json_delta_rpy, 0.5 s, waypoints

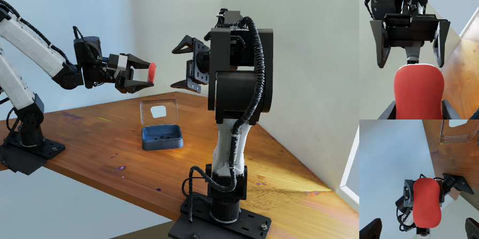R 217 -70 244, 6 92 -38, -59 -27 -76, 93. L 202 4 217, 30 -95 2, -63 -21 -74, 50. Camera -513 -475 571, 76 41 -50, 47 -88 -1

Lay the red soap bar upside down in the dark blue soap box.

{"right": {"position": {"x": 34.0, "y": -44.8, "z": -72.1}, "rotation": {"roll": -37.0, "pitch": 9.1, "yaw": -7.8}, "grip": 1.00}, "left": {"position": {"x": -0.1, "y": -5.1, "z": -50.8}, "rotation": {"roll": 20.4, "pitch": 32.6, "yaw": 16.3}, "grip": 0.48}}
